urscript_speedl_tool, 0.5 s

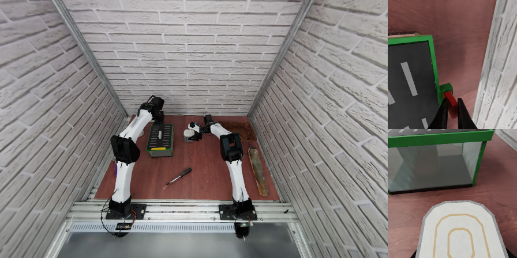R -20 757 547, -88 47 2, 1 -1 100, 72. L -237 666 604, -4 89 45, -2 -45 89, 14. Camera 810, 1 78 62, 100 -1 0

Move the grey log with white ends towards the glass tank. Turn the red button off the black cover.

speedl(in_tool([0.004, 0.004, -0.001, 0.00, 0.01, -0.02]), a=5) # right
rq_move(1) # right
speedl(in_tool([0.002, -0.002, -0.002, 0.01, 0.00, -0.02]), a=5) # left
rq_move(111) # left
